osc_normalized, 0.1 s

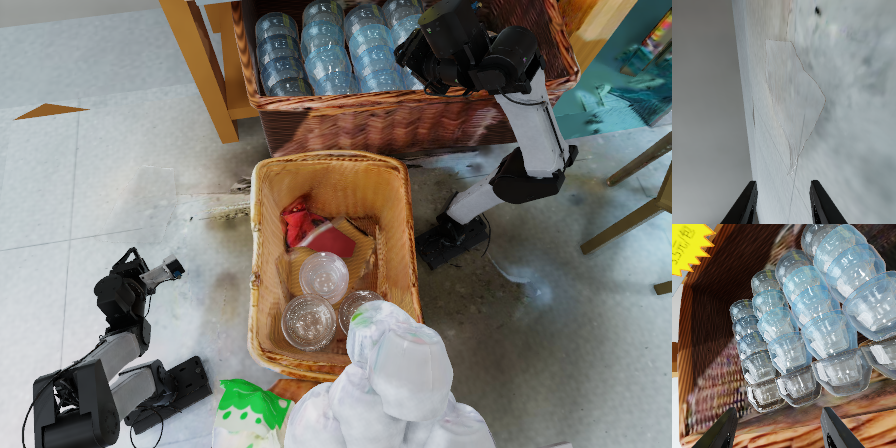R 242 -349 455, 77 -3 -64, -53 -59 -61, 60. L 308 335 89, 90 -19 -40, -39 8 -92, 39. Camera -210 61 1079, 33 -18 -92, -48 -88 0

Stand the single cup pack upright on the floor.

[-0.034, 0.081, -0.004, -0.008, -0.002, 0.104, -0.28, 0.000, 0.000, 0.000, 0.000, 0.000, 0.000, 0.16]
